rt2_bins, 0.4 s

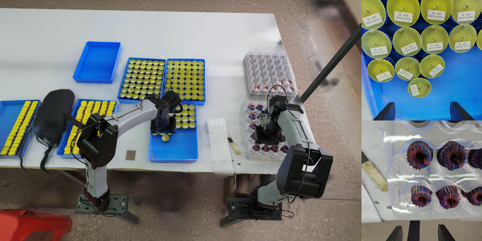R 253 -350 79, -2 2 -100, -4 -100 -2, 39. L 310 69 51, 8 -6 -99, -1 -100 6, 61. Camera -136 -14 913, 51 1 -86, 3 -100 0

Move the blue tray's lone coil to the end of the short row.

0 128 128 126 128 128 128 150 128 128 123 128 128 128 89
